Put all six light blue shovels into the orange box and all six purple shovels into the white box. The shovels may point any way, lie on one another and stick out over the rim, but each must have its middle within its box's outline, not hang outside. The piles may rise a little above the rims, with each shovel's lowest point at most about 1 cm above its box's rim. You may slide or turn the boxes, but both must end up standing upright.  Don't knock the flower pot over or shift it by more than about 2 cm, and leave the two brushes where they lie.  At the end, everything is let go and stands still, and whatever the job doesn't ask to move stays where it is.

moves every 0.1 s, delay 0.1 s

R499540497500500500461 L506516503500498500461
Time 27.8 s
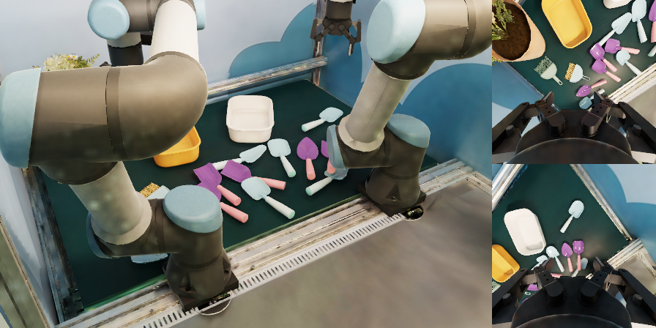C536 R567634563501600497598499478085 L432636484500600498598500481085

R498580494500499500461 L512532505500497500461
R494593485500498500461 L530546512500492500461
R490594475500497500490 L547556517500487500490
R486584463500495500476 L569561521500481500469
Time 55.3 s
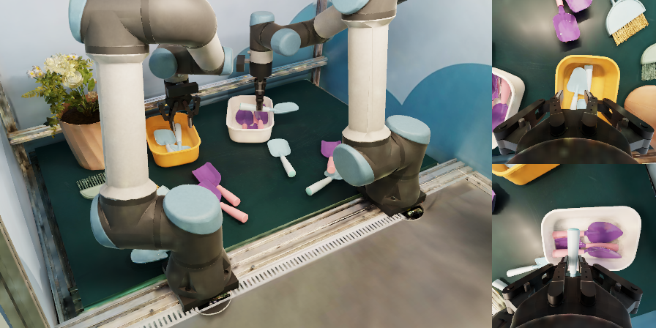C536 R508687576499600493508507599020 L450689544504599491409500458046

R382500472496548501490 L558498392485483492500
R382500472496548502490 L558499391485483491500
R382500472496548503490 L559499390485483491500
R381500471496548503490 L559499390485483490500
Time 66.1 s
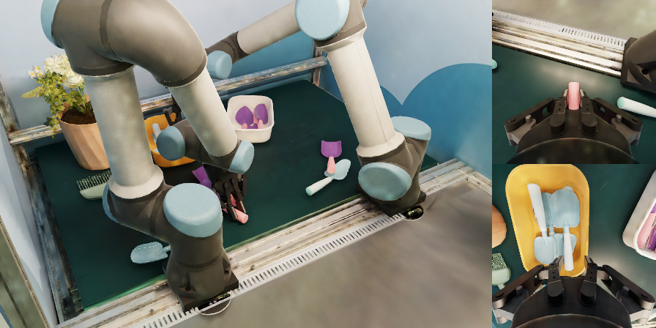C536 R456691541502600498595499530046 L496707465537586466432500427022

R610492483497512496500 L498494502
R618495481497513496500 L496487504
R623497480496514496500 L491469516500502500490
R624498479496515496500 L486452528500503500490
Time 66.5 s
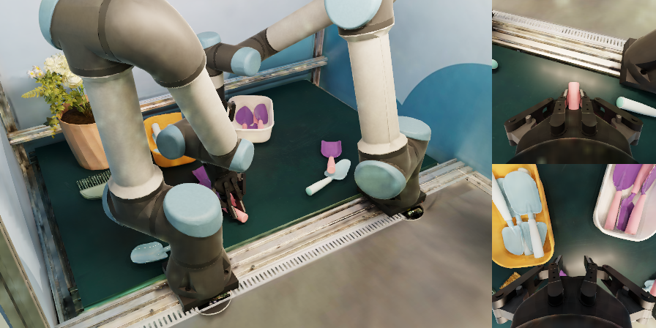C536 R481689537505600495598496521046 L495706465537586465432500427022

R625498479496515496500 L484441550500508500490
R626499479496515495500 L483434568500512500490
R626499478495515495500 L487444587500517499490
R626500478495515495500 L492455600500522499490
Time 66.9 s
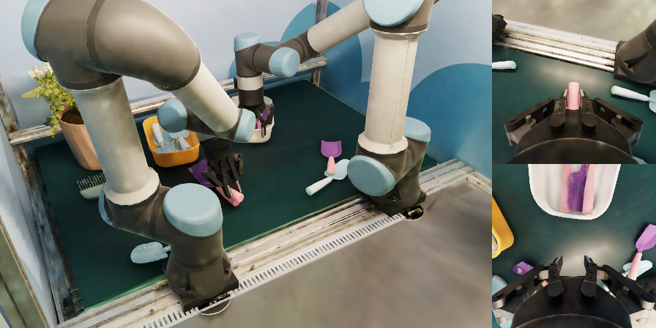C536 R511688533508599491599493509046 L492694476535586463428500431022

R625500477495515496500 L498471609500525500490
R625500477495515496500 L502484614500527500490
R614504479495513497500 L505493616500528500490
R604508480496512497500 L507498616500528500490
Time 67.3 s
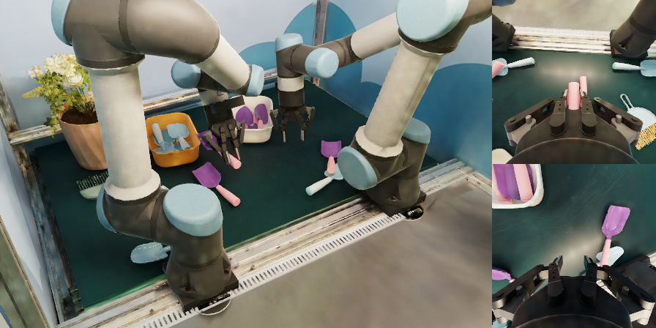C536 R541688528511598485599489497046 L491685501527586457416500446022

R581512484497509498500 L508501617500528500490
R562514487497507498500 L509502617500528500490
R540512491498505499500 L509502617500529500490
R524508495499503499500 L509502616500529500490
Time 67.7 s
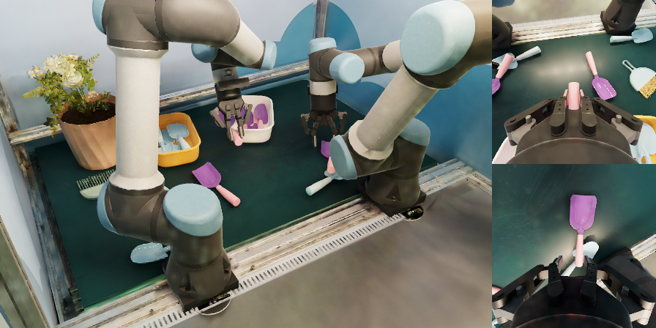C536 R562690524511598481599487489046 L493684529517586452405500468022

R513505497 L508502607500527500490
R506502499 L508502597500524500490
R503501499 L506502576500519500490
L505502557500514500490
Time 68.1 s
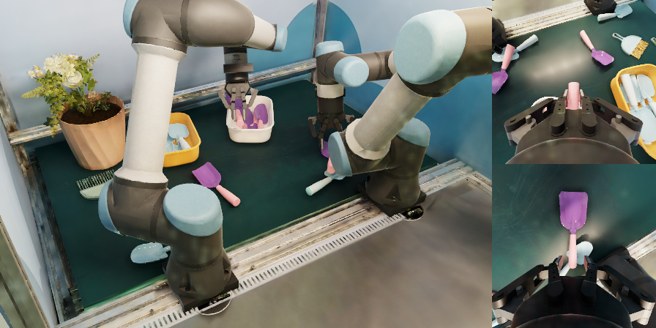C536 R566692523511597480598486488046 L495684553507586450401500487022

L503502537499509500490
L502502521499506500490
L501502511499503500490
L501502505
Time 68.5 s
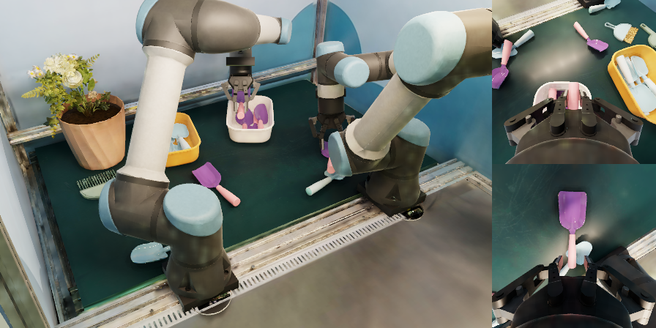C536 R567692523511597480598486487046 L496684566501586450400501499022

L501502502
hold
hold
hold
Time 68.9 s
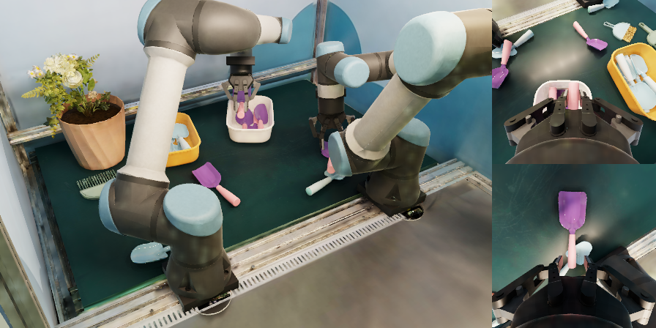C536 R567692523511597480598486487046 L496684567501586449400501500022

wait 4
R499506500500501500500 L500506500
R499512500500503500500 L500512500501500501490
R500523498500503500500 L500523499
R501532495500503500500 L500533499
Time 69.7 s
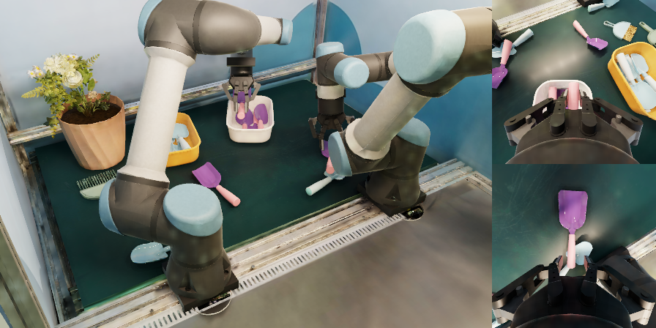C536 R567693523511597480598486487046 L496686567501586449400501500022

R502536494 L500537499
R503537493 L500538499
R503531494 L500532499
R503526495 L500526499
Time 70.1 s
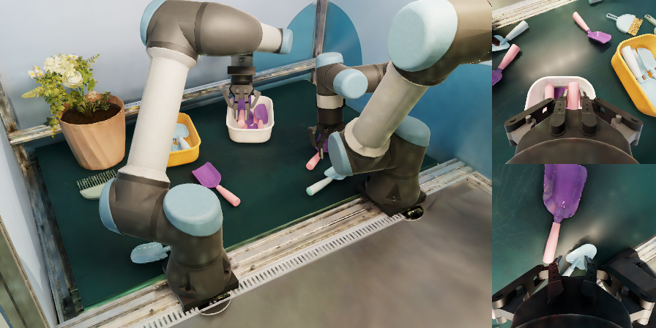C536 R567700522511597480598486485046 L496692567500587450400500500022

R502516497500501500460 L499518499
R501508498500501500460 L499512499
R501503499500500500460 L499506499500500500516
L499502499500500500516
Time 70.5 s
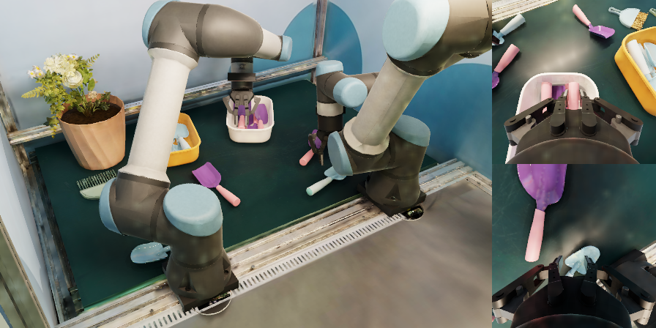C536 R568705521511597480598486485046 L496698567500587450400500500022

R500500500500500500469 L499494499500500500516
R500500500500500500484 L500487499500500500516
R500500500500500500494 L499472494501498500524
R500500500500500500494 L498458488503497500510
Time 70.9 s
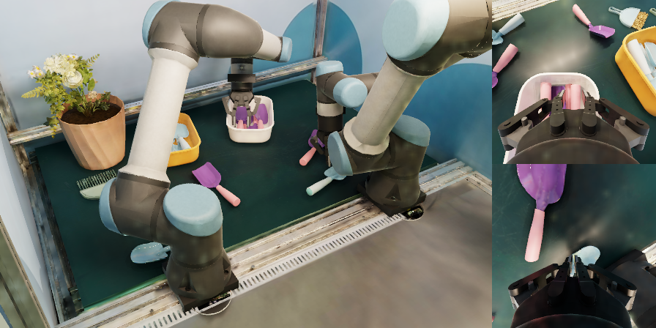C536 R568705521511597480598486485006 L496699567500586450400500500036

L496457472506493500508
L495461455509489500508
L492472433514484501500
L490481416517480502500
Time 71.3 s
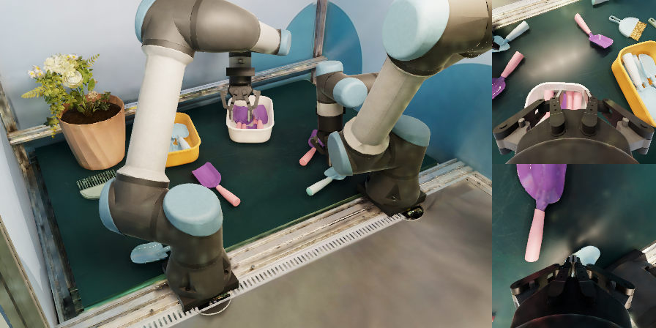C536 R568705521511597480598486485001 L495690561502588453400499495046

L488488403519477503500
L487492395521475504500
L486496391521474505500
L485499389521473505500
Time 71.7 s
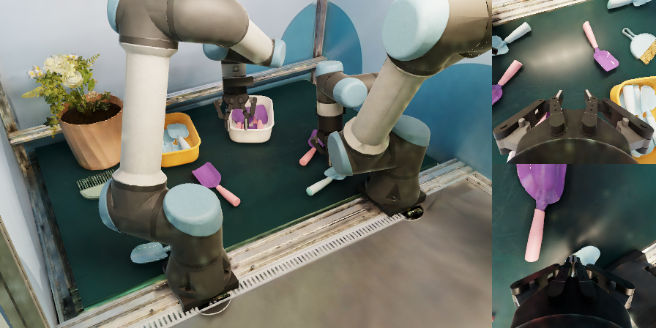C536 R568705521511597480598486485001 L493687539506594467403498477046

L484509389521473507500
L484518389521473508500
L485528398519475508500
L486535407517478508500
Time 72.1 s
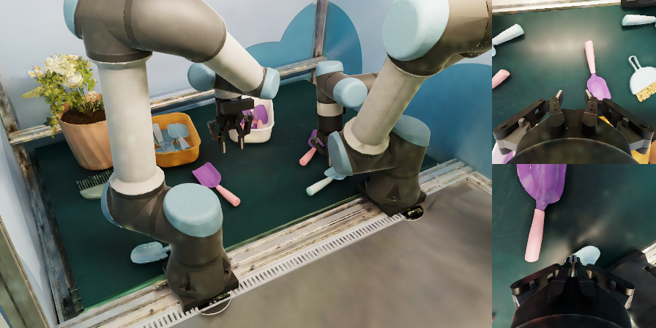C536 R568705521511597480598486485001 L490688516506598483409498459046

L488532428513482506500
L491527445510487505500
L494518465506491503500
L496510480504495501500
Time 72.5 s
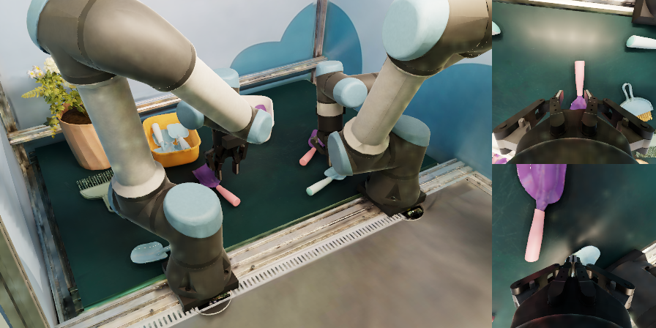C536 R568705521511597480598486485001 L487697493501600497418499442046

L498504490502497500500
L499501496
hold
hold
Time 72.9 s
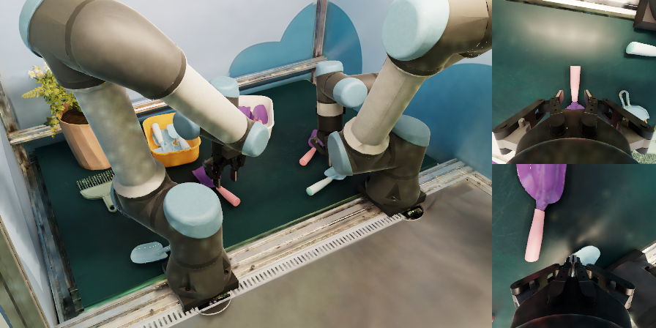C536 R568705521511597480598486485001 L486699490500600499420499440046

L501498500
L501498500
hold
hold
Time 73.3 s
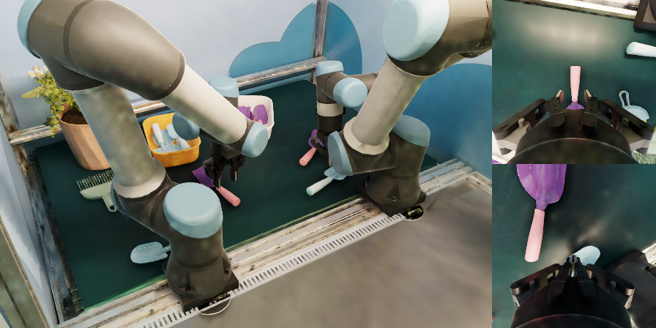C536 R568705521511597480598486485001 L486699490500600500421500439046

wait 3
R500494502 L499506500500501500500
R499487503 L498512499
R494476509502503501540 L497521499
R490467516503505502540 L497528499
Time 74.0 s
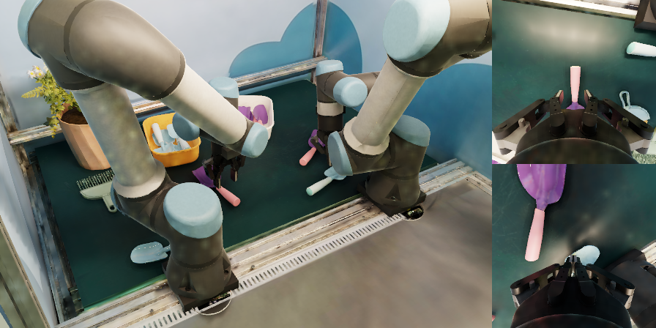C536 R568704521511597480598486485001 L486700489500600500420500440046

R480470527508511504540 L497529499
R472475537512517505540 L498528499
R466487544515522506531 L498519499500501500460
R462496549518525506516 L498511499500501500460
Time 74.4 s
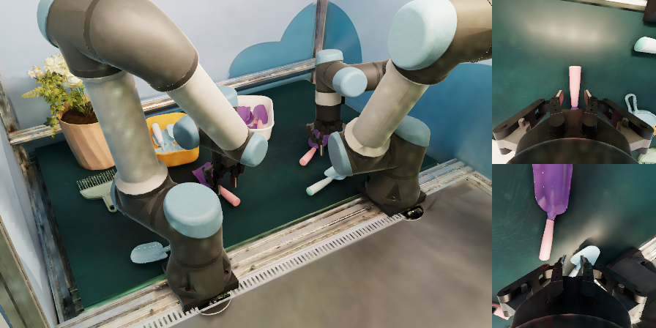C536 R564698526507598484597489476035 L486706489500600500420500440046

R466504543516522505505 L498505499500501500460
R472509536513518504505 L498503499
R480508524509512503500 L498502499500500500461
R488505515506508502500 L499502499500500500477
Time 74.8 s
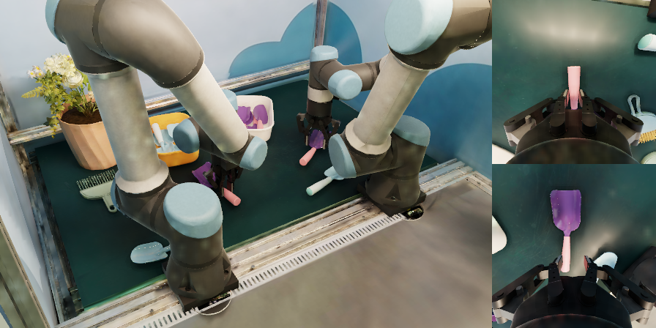C536 R556698536501600496591497458046 L486708489501600500420501441022

R493503508503504501500 L499501499500500501480
R496502504 L499501499500500501480
R498501502 L499501499500500501480
hold
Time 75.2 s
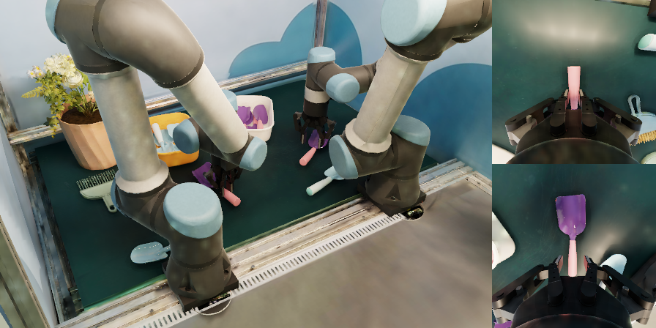C536 R554699539500600500589500454046 L486708489500600500420501441020

hold
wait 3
R500505500 L499494499
R499511500500499500500 L499488499
R499519500 L500469505500496500490
